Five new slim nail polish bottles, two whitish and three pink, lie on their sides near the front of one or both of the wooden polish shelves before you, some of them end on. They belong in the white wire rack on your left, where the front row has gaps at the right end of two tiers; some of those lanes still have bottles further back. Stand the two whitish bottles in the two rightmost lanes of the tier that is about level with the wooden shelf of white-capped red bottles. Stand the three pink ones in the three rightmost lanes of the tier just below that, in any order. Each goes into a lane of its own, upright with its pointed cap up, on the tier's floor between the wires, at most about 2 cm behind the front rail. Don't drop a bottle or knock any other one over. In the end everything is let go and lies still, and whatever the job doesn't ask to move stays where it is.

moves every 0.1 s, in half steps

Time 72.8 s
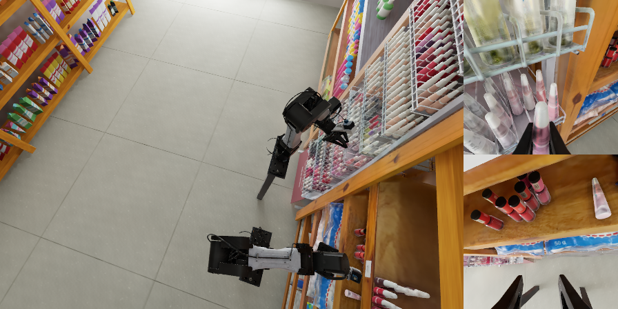C567 R595737244572570495465529411040 L628731362572528436433502426018

R531514359412506426500 L509500486484488483490
R534500367418508429500 L509494484491490475490
R543510389441508449500 L503500483493496483490
R539534398456510466500 L492510481489500496490
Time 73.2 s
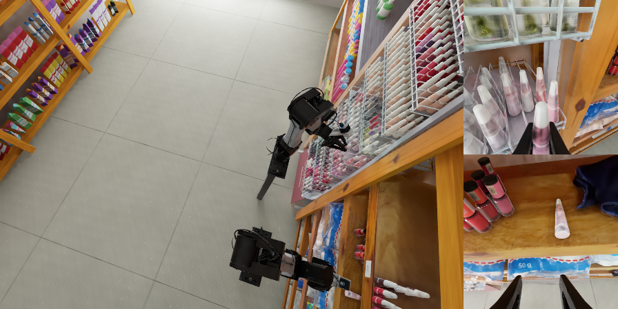C567 R597750228579556477466508406041 L628734360577520439438500421018

R543522418470510473500 L493502487494502499490
R549500439479506478500 L491504486
R554456463484502471500 L487506484495504503490
R554426475485500464500 L487510484495502503490
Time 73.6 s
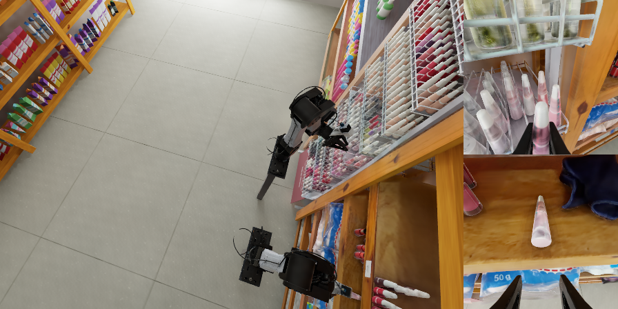C567 R602756220580552470463502407041 L629733360578518440438501421018

R526450487491500475500 L485510487495502505490
R505476495496500489500 L485512487495502505490
R499486496498502492500 L490508490496502503490
R497490496 L492504491
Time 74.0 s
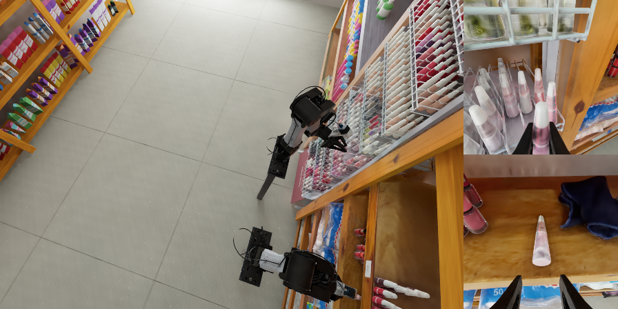C567 R605752219583546469464501407041 L628734359577519439438499421018

R497492496 L494502493
R495494497
R492500500
R492502500
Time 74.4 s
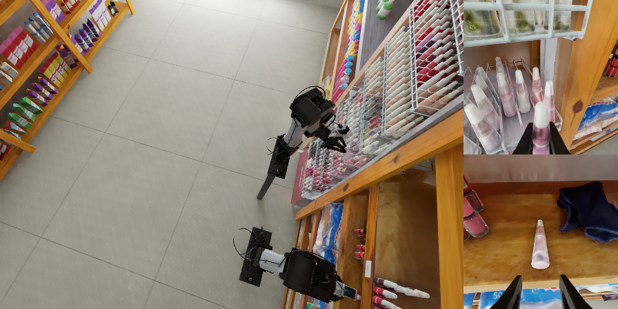C567 R604751219584544468464501407041 L628734358577519439438499421018

R496502501
hold
hold
R515486495498500488500 L509494504500496498490
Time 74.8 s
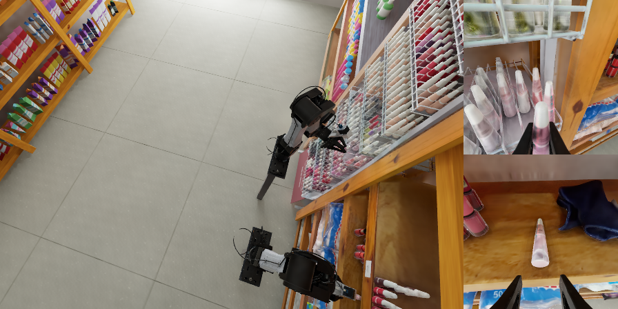C567 R604751219584544468463501407041 L628734358577518439438499422018

R530470488493500477500 L517488511504490497490
R538494486494500483500 L526484507505490493490
R542514485496500489500 L532482508506488489490
R544518485497498495500 L540486504504490489490
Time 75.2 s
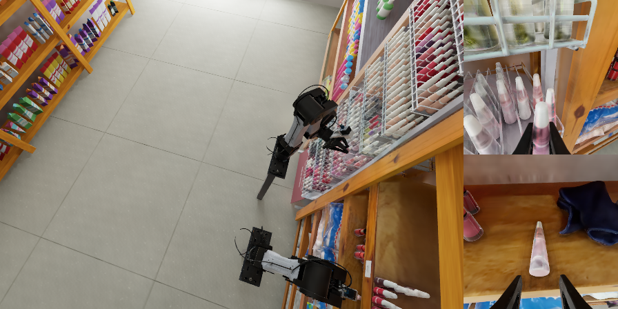C567 R608754217585542467463502407041 L630733357578517439438499421018

R538518488500498498500 L547488503502488489490
R536502489497498495500 L549490502502490489490
R536498489496498493500 L549492498502492489490
R523506493 L538490496500498492490
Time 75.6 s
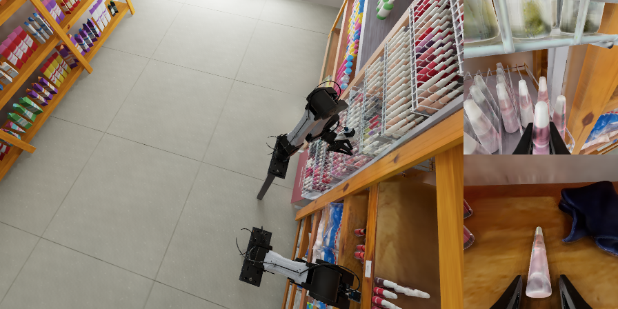C567 R613756215586540467463502407041 L635735355579516441440499420018

R514510497 L526490499501498494490
R506510501500498498500 L516492501503498493490
R504510501 L513496503504498491490
R502512502501500504460 L507514503504498499490
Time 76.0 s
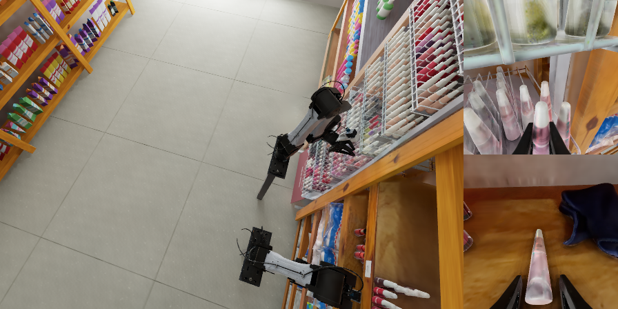C567 R614756215587537467463502407031 L637735355579514441440500420018

R502512502501500504460 L505530503503498505490
R502512502501500506479 L503532504504498507490
R502512502501498504478 L503534504504500509490
R502512502501498504478 L503520505503500505490
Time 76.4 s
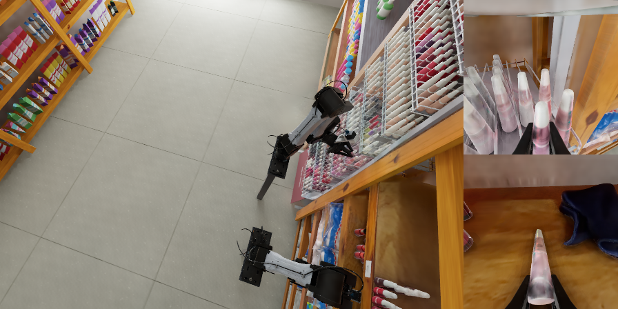C567 R614756215587537467464502407022 L637739355579517441440498420018

R502512502 L505510505
R495510503501500506490 L505508505
R487506507502500508490 L505508505
R473496509504500507490 L505508505
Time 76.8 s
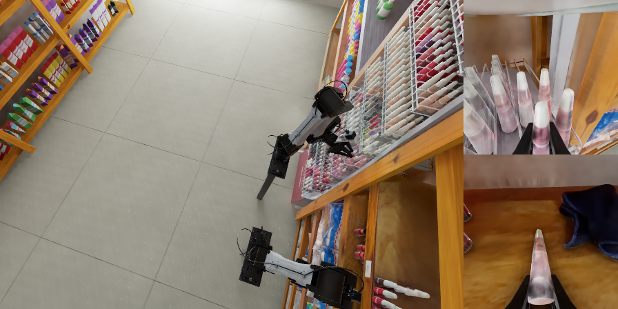C567 R614756215587537467464502407022 L637739354578517440439498420018

R462488514504500507490 L505508505
R466482513 L505508505
R479476508500500500490 L503508505
R493478504 L503508505
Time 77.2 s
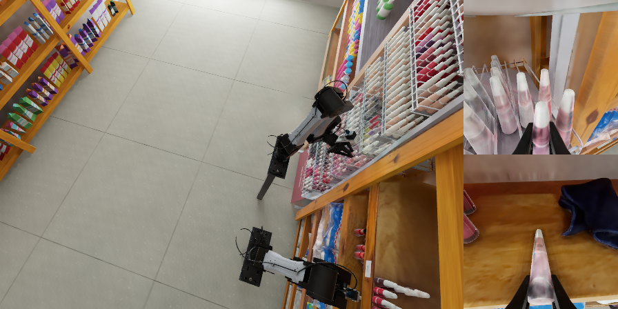C567 R610755217585541468463502407022 L637739354578517439439499421018

R496480501 L501508506503496504490
R498482500 L501508506501496504490
R500480500497500495490 L501506504
R500478500497500495490 L501506504
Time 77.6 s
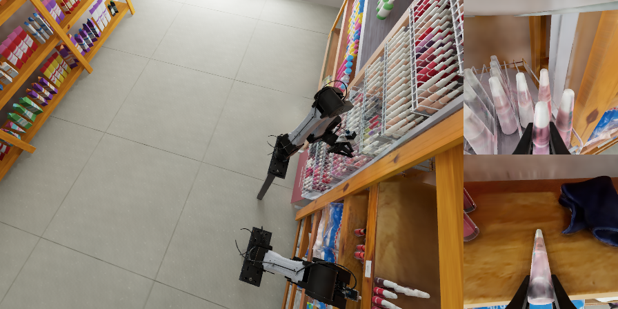C567 R609756217585542468463502407022 L637739354577518439438499421018

R500478500497500495490 L501506504
R502480498497500495490 L501506504
R502490498 L501506504
L500506502
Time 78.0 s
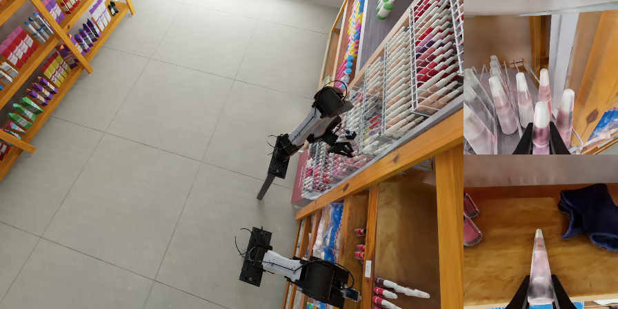C567 R609753217586540467463502407022 L637739354577518439438499421017

L500506502
L500504502
L501504504
L501504504
L500504502
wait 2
L500504502
L500504502
L500504502
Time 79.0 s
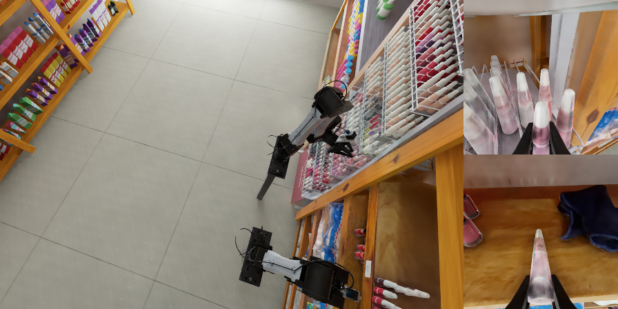C567 R609753217586539467464502407022 L637740354577518439438499421017

L500504502
L500504502
L500504502
R491504506503498504490 L500504502500498502514
R484504513503494505490 L500504502500498502507
R460510533507486515490 L500504502500498502505
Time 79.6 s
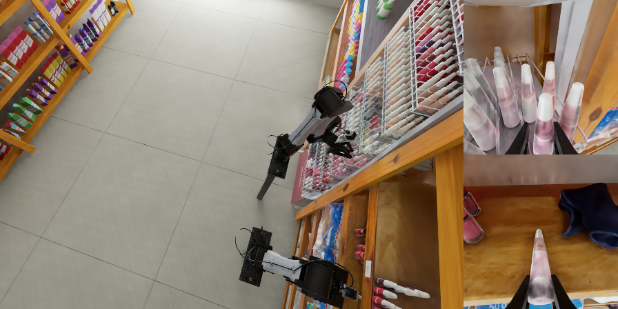C567 R608753218586541468465502406022 L637742356579521442442497419026

R442512546511480522490 L497490495501504494500
R434502575514466528490 L488492492499508496500
R433498601517452533490 L478494490498512498500
R446476627516434529490 L460494496495514503500
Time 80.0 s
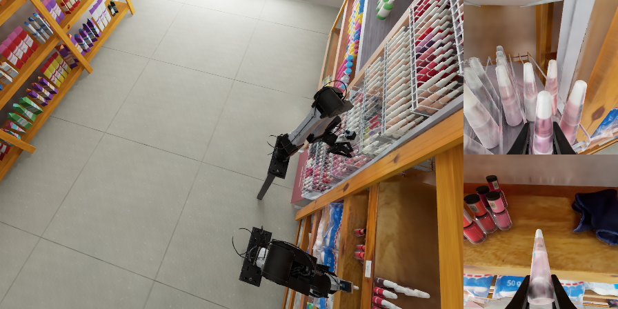C567 R601744227589542482479501402022 L637742356579522443442498419024

R454470646516424529490 L445492499489514506500
R473456650515424522490 L433486499484512513500
R495432648512426510490 L430478496483510518500
R510408639512442489490 L426452476479504535506
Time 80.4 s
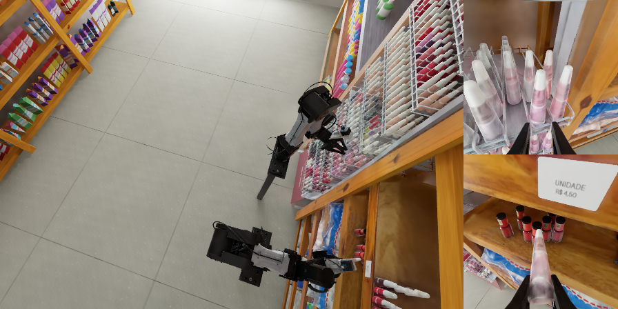C567 R601729247591539515515501401022 L629740360578526444444490418025

R519390635514454471490 L420440459470500555506
R514386640521464455490 L414422428459496580508
R514376638527474441490 L406418409452488604505
R507374637534478434490 L416394386443490601500
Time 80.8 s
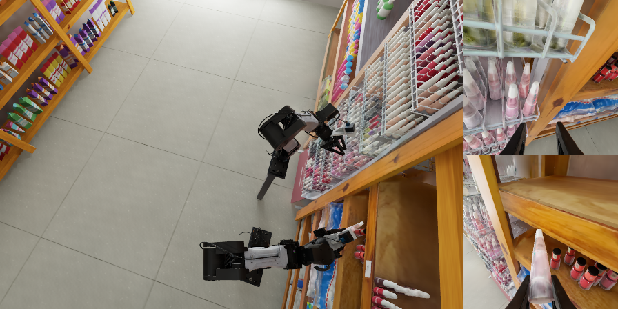C567 R602714274589518542543501410022 L621727352571539442450470419033

R501382635536480436490 L426372378439488590500
R501406618532482449490 L448374382428488570500
R503424604529484460490 L470390394421486553500
R504442569523490473490 L482410400411482545500
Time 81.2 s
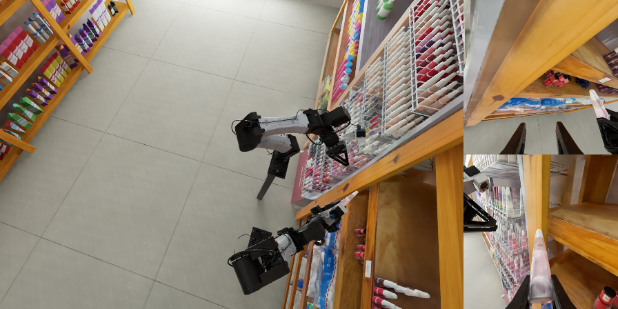C567 R601711297582501558558501418022 L611709331557541429464434433034

R508456547517494482490 L488404400403476534500
R511456522514500487490 L486422413415484525500
R510464510511502492490 L481428418427492515500
R511472502509504496490 L487436444450496504500
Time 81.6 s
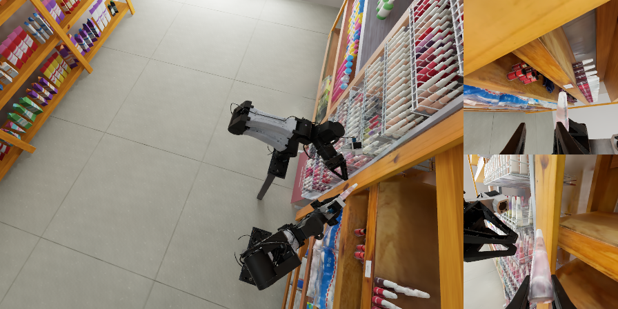C567 R601708301580495560560501420022 L604707315551528418481411458034

R511478502508504498490 L493442467466500495500
R509480502508502498490 L504442489477498488500
R509480502508502498490 L505448495483498485500
R507484503506502499490 L501450496486502482500
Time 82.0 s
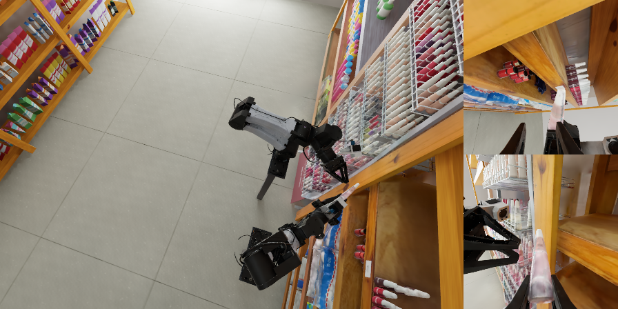C567 R602706301581493559559502419022 L604706313552524418486408463034

R504490501 L499452494488502482500
L499452494488504482500
L499454494488504482500
L499458494491504484500
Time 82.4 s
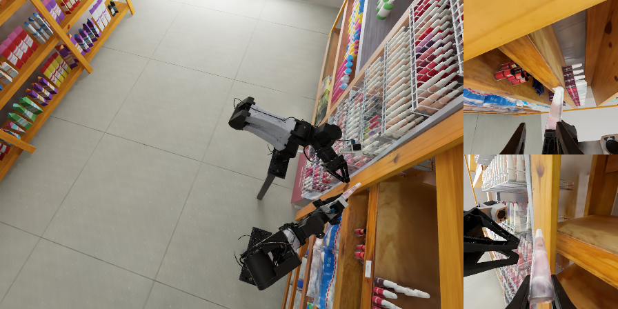C567 R603705301581492558559503419022 L605703313553521418483408465034

L497466495493504485500
L497476495494504491500
L497484496497504495500
L497492496
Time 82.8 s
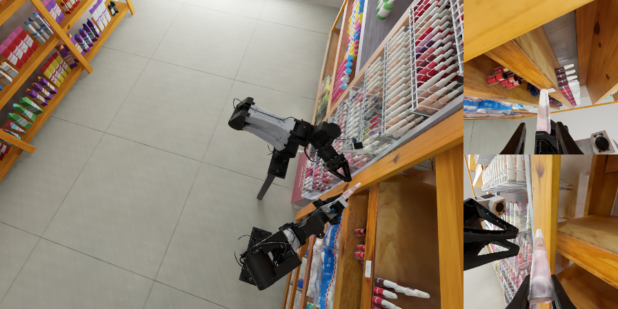C567 R603705301581492558559503419022 L604700313553516416478408468034

L498496498
hold
hold
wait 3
L509490492499498496500
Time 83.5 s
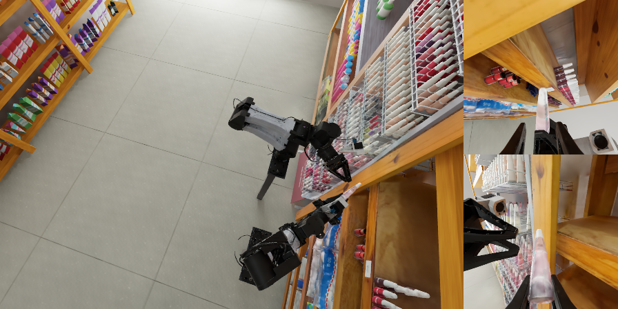C567 R603705301581492558559503419022 L604699313552516416477408469034

L517482482496500493500
L528484468497500495500
L537486460
L527494464498498498500
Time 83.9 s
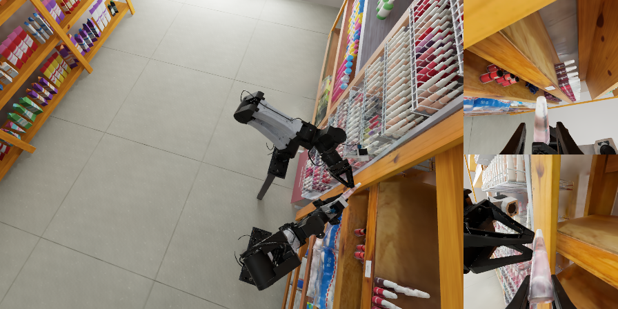C567 R603705301581492558559503419022 L606701306547518414478408468034

L519500472500498500500
L514492487
L509486496497496496500
L509484502497496495500
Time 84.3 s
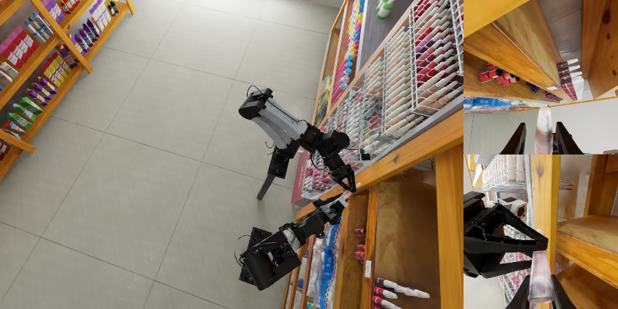C567 R603705301581492558559503419022 L607702304546520414479408468034

L507488503497496496500
L507490503497496496500
L507490503497496496500
L505490503
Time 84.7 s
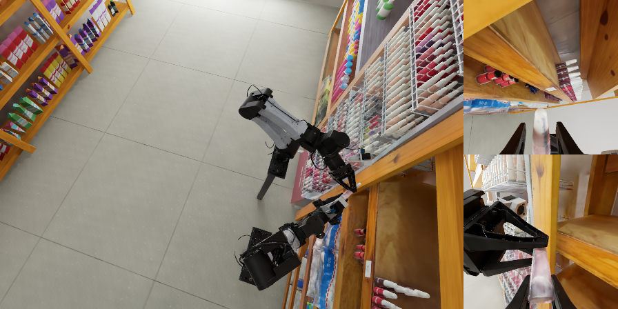C567 R603705301581492558559503419022 L608701304547519414478408468034

L504494501
L502496502
hold
hold
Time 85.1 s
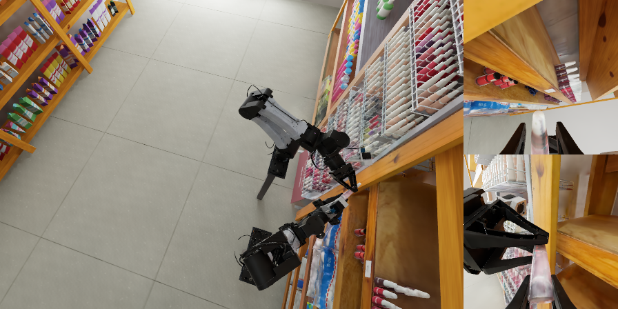C567 R603705301581492558559503419022 L608701304548518414478408469034

hold
L500500500500500500467
L500500500500500500467
L500498500500500500486
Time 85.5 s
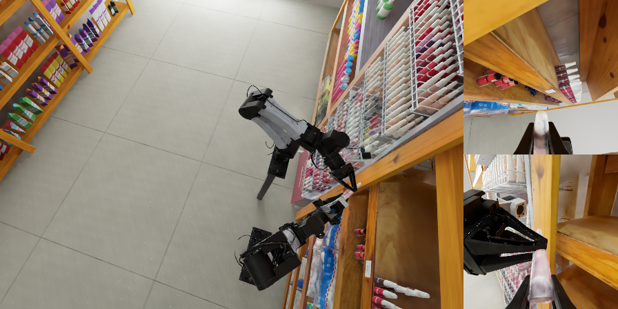C567 R603705301581492558559503419022 L608701304548518414478408468016

L498498498500500500485
L498498498500500500485
hold
R500504500
R500504500
R500504500
R500504500
R500504500
R500504500
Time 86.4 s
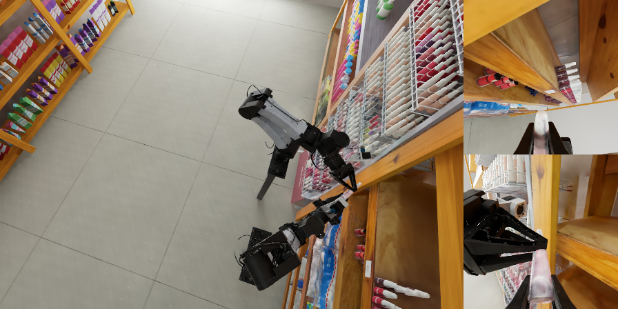C567 R603705301581492558559503419022 L608701304549518415479408468016

R500504500
R500504500
R500504500
R500504500
R500504500
R500504500
R500504500500500500514
R500504500500500500511
R500504500500500500510
hold
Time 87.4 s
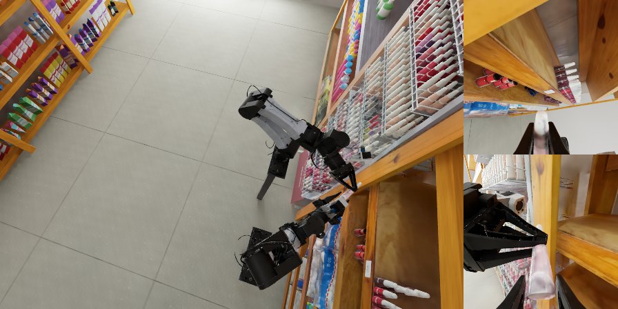C567 R603706301581493558559503419033 L608700304549518415478408468016

R498496498 L500504502
R498494498 L500504500
R496500499500500500500 L500504500
R495504497 L502504502
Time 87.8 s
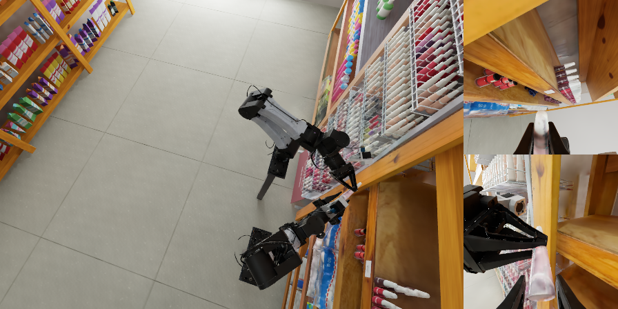C567 R603705301581492558559503419033 L608700304549518415478408468016

R482520489495498507500 L496508501500504502490
R470532482492496512500 L492510502500508502490
R454558464485496526500 L485518517507514496490
R446582456479494539500 L482526534513518491490
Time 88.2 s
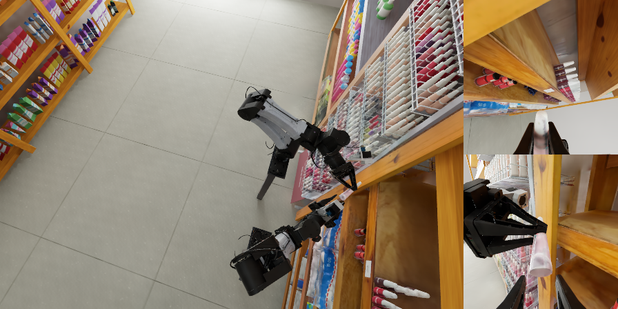C567 R598708298580496559559503420033 L608700306548517414477408469016

R450574424477506548512 L490538563527514472490
R456566405476516554512 L495552578540514455490
R460548373472536565517 L508568598553510438490
R463548358469550578511 L512578608561508430490
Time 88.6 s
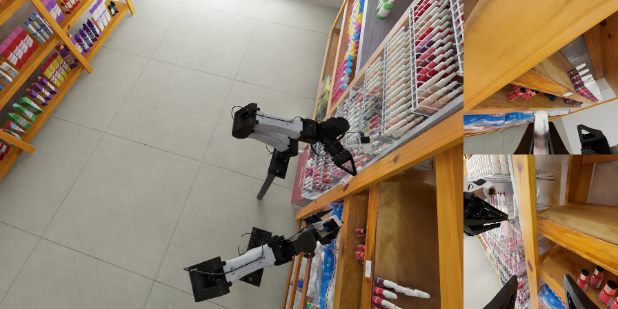C567 R593705282587507549549504413052 L614703323558520421459424450016

R468520351469558580510 L518582619566506425490
R464492342472564575505 L524582620572506422490
R466480364477556560500 L529580623576506419490
R472488400483542546500 L529574625579506417490
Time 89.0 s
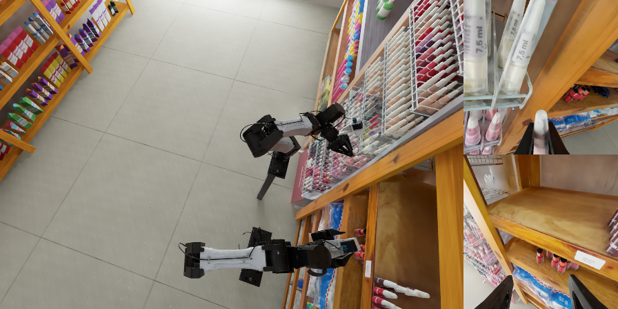C567 R591694259594530518518504402059 L622715348572526436447462424016

R479520445491524535500 L532558618572500422490
R484524473495512524500 L537542613565494428490
R487516486497506513500 L532530575544494444490
R490502490497504507500 L528522547528492458490
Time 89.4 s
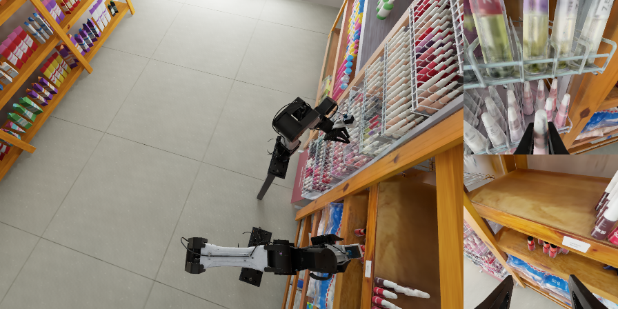C567 R590697255590541513513503401059 L629726366583523449448496414016

R494496491496504503500 L512520510511496475490
R494494491 L502522489500498488490
R494492491 L495514485497500496490
R494492493 L493514485494502501490
